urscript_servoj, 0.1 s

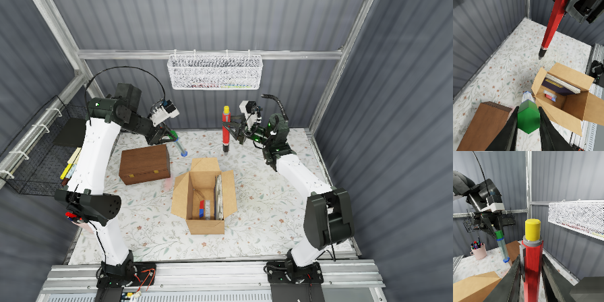R joints 15 93 72 29 -48 6, 420 -62 378, 45 89 10, 89 -45 -1, 29. L joints -13 111 139 -89 34 41, 382 136 346, 28 -62 -73, -88 -47 5, 26. Camera -128 -49 877, 64 -1 -77, -2 -100 0
servoj([0.2689, 1.6149, 1.2527, 0.4987, -0.8345, 0.1047]) # right
rq_move(175) # right
servoj([-0.2244, 1.9305, 2.4197, -1.5506, 0.5856, 0.7113]) # left
rq_move(183) # left

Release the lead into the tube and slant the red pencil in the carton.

rq_move(255) # right
servoj([-0.2570, 1.7697, 2.3251, -1.5552, 0.6338, 0.7588]) # left
rq_move(255) # left
